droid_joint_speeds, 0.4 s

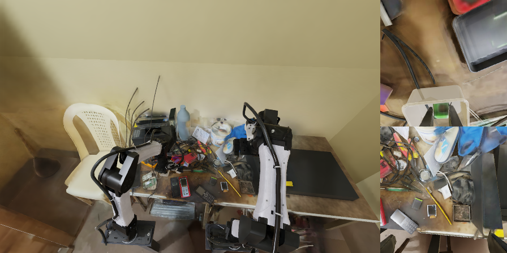R joints -13 78 98 -86 -6 -12, 271 -273 307, 44 2 -90, 1 -100 -2, 92. L joints -20 108 69 -53 1 82, 307 117 28, -2 0 -100, -98 21 2, 14. Camera -109 -62 845, 69 5 -72, 5 -100 -2

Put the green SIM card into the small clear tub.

[0.00, 0.00, 0.00, 0.00, 0.00, 0.00, 0.00, 0.00, 0.01, -0.02, 0.03, 0.00, 0.00, 0.89]
